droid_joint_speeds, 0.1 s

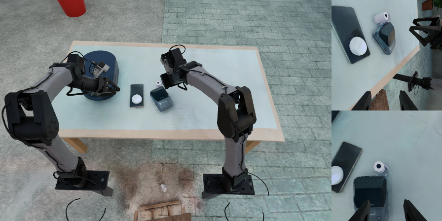R joints 31 116 97 -36 2 2, 451 -41 138, 50 27 -82, 47 -88 -1, 48. L joints 4 100 76 -53 55 3, 359 198 168, 17 -81 -57, -19 -59 78, 40. Camera -132 -27 843, 51 -1 -86, 2 -100 2

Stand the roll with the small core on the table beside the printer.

[-0.02, 0.00, 0.00, 0.01, -0.01, 0.00, 0.47, 0.00, 0.00, 0.00, 0.00, 0.00, 0.00, 0.57]
